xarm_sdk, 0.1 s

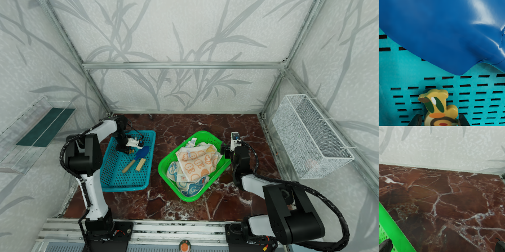R 391 -274 138, 96 -4 -29, -1 -99 11, 92. L 404 334 25, -3 1 -100, -100 -2 3, 32. Camera -68 -66 820, 64 3 -77, 2 -100 -2
right.set_servo_cartesian([391.1, -274.2, 137.6, 159.5, -72.1, 18.7])
right.set_gripper_position(850)
left.set_servo_cartesian([403.7, 334.4, 24.5, 178.2, 0.8, -88.8])
left.set_gripper_position(298)

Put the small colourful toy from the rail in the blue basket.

right.set_servo_cartesian([391.2, -274.2, 137.8, 159.6, -72.2, 18.6])
left.set_servo_cartesian([409.1, 332.4, 20.3, 179.6, 0.2, -89.4])
left.set_gripper_position(249)
